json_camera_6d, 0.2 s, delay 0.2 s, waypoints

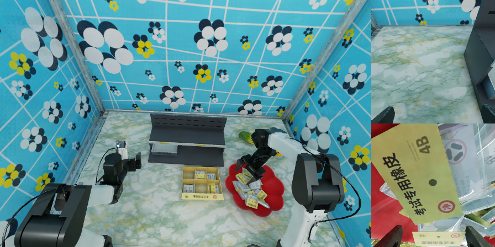R 259 240 797, -40 77 50, 54 64 -55, 68. L -265 142 825, 0 -41 91, 100 2 1, 93. Camera 797, 3 -67 -74
{"right": {"position": [0.259, 0.240, 0.797], "rotation": [0.744, -0.048, 0.667, 0.536, 0.639, -0.552], "gripper": 0.068}, "left": {"position": [-0.265, 0.142, 0.825], "rotation": [0.020, -0.912, -0.410, 1.000, 0.018, 0.009], "gripper": 0.093}}

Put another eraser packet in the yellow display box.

{"right": {"position": [0.260, 0.245, 0.795], "rotation": [0.749, -0.044, 0.661, 0.530, 0.639, -0.558], "gripper": 0.057}, "left": {"position": [-0.265, 0.142, 0.825], "rotation": [0.021, -0.912, -0.410, 1.000, 0.019, 0.008], "gripper": 0.093}}
